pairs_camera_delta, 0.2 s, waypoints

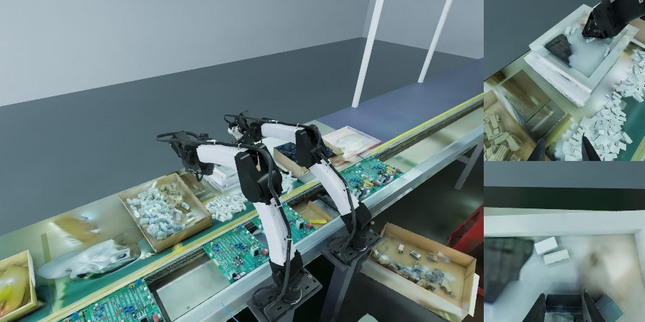R -27 -45 1346, -41 38 83, 78 -32 53, 33. L -141 25 1094, 12 14 98, 99 9 -14, 33. Camera 824, 0 -83 -56

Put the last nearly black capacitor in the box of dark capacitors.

R: position x=+3 y=-53 z=-36 rotation rx=+4.5 ry=-1.8 rz=+3.6 grip=-6 | L: rotation rx=-0.1 ry=-0.1 rz=+0.0 grip=-1
